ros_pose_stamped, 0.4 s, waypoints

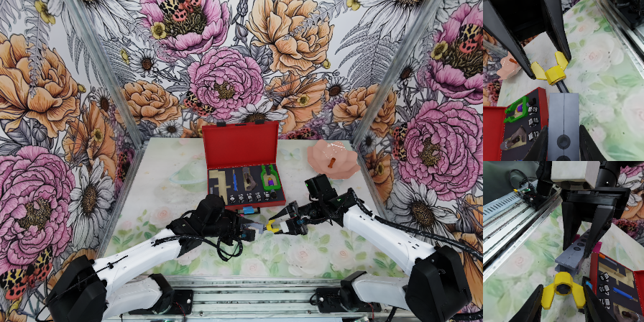R 184 -66 185, -11 87 -48, 83 34 45, 41. L 189 19 164, 22 -82 -53, -81 14 -57, 30. Camera -137 54 881, 65 -1 -76, -1 -100 1
right_pose: {position: {x: 0.1843, y: -0.0662, z: 0.1849}, orientation: {x: -0.380, y: -0.770, z: -0.428, w: 0.281}}
right_gripper: {position: 0.0412}
left_pose: {position: {x: 0.1885, y: 0.0193, z: 0.1639}, orientation: {x: 0.459, y: -0.743, z: 0.467, w: 0.137}}
left_gripper: {position: 0.0300}

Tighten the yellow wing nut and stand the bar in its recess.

right_pose: {position: {x: 0.1881, y: -0.0645, z: 0.1858}, orientation: {x: -0.359, y: -0.796, z: -0.374, w: 0.313}}
right_gripper: {position: 0.0000}
left_pose: {position: {x: 0.1919, y: 0.0198, z: 0.1642}, orientation: {x: 0.350, y: -0.838, z: 0.402, w: 0.113}}
left_gripper: {position: 0.0000}
